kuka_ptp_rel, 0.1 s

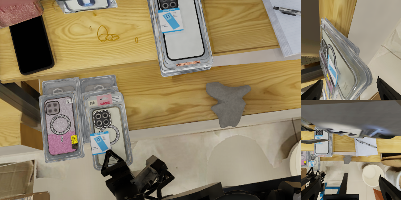R joints -14 77 98 -84 -5 -12, 272 -282 311, 47 -2 -88, -1 -100 2, 92. L joints -85 168 46 20 -53 -21, 151 78 -229, 80 19 -58, -53 -23 -81, 82. Camera 94 -3 698, 22 -4 -97, -17 -99 0

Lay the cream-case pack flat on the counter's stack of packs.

L: PTP_REL {A1 0.27, A2 0.74, A3 -0.37, A4 2.73, A5 -1.07, A6 4.01}
L: GRIP(68.4)
